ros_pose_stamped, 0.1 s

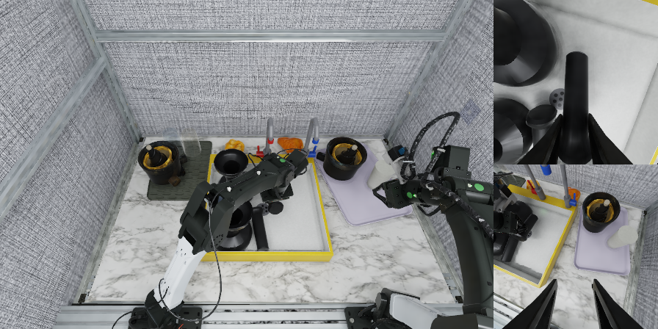R 280 -307 259, 60 23 -77, 34 -94 -1, 50. L 369 -15 86, 30 3 -95, 20 -98 4, 35. Camera -132 76 862, 64 0 -77, 0 -100 0
right_pose: {position: {x: 0.2801, y: -0.3069, z: 0.2588}, orientation: {x: -0.926, y: -0.162, z: -0.336, w: 0.064}}
right_gripper: {position: 0.0496}
left_pose: {position: {x: 0.3687, y: -0.0153, z: 0.0860}, orientation: {x: 0.983, y: 0.105, z: 0.152, w: 0.003}}
left_gripper: {position: 0.0354}

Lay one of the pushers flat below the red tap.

right_pose: {position: {x: 0.2802, y: -0.3069, z: 0.2589}, orientation: {x: -0.925, y: -0.161, z: -0.336, w: 0.065}}
right_gripper: {position: 0.0502}
left_pose: {position: {x: 0.3994, y: 0.0003, z: 0.0739}, orientation: {x: 0.969, y: 0.131, z: 0.208, w: -0.029}}
left_gripper: {position: 0.0000}
